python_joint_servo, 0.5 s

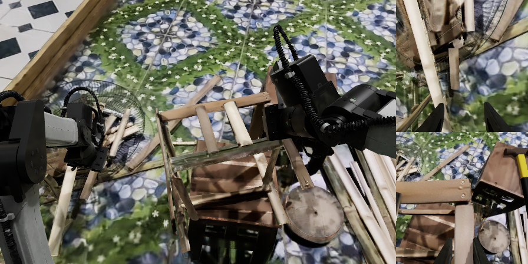R joints 35 85 69 -38 18 21, 347 -128 457, 64 8 -76, 14 -99 1, 24. L joints 3 127 68 -16 -7 17, 421 352 194, 26 13 -96, -20 -96 -19, 48. Camera -48 61 961, 59 -3 -80, -6 -100 0
right.servo_j([0.616, 1.482, 1.208, -0.657, 0.307, 0.366])
right.gripper.move(0.024)
left.servo_j([0.050, 2.213, 1.195, -0.283, -0.119, 0.295])
left.gripper.move(0.048)

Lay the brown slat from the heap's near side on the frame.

right.gripper.move(0.020)
left.servo_j([0.116, 2.517, 1.270, 0.063, -0.142, 0.382])
